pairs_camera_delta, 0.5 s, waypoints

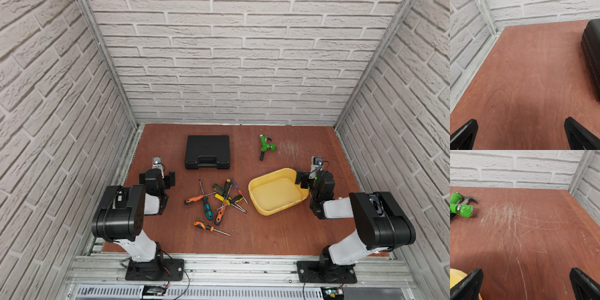R 378 93 952, 15 -48 87, 99 5 -14, 93. L -300 103 965, -26 -39 88, 96 -2 28, 93. Camera 884, 1 -63 -78

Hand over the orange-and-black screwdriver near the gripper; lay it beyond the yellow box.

L: position x=+23 y=+15 z=-22 rotation rx=-5.8 ry=+3.2 rz=+11.2 grip=-8
